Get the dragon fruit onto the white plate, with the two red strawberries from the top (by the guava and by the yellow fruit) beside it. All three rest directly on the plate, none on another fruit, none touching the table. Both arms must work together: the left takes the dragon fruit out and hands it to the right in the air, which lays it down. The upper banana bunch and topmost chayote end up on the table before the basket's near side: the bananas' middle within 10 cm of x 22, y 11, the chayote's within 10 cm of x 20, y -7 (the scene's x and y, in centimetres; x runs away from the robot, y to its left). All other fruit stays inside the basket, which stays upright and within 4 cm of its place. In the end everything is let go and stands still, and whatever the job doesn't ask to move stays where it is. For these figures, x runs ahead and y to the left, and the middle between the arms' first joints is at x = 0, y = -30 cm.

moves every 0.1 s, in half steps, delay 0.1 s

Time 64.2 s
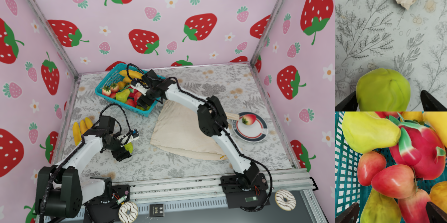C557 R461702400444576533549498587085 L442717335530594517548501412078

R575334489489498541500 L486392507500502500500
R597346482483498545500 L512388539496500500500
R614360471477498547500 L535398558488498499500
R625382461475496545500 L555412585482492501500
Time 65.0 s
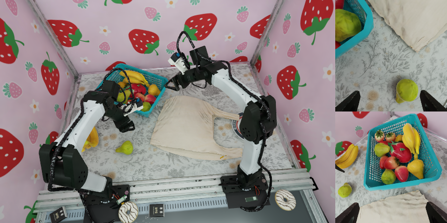C557 R502665396420554526549534580085 L452687363530594516554498416074

R640432442479494543500 L509488647482450505493
R642442438479496541500 L491514646482446505500
R642448434480496539500 L479526649484444505500
R630456438482496537500 L466536632486448505500
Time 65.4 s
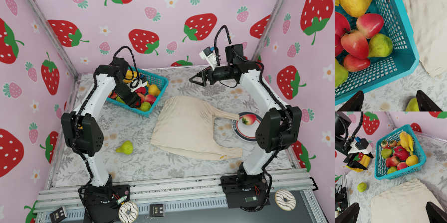C557 R529654392412540527546550574085 L454687389525596516572493430067

R616464437482494533500 L463540618488452505500
R582472443486492529500 L469532582490462505500
R555470451490492525500 L477526557490472505500
R522486463491490519500 L485516523492482504500
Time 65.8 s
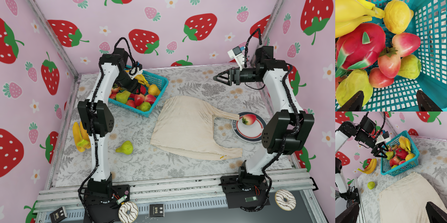C557 R548649387409531529542557570085 L449693407520596517584492446067

R506498474491492515500 L490508505494488504500
R495500484491494511500 L492508492492492504500
R497500490493496510500 L494506496496494504500
R496500492493496510500 L496504502
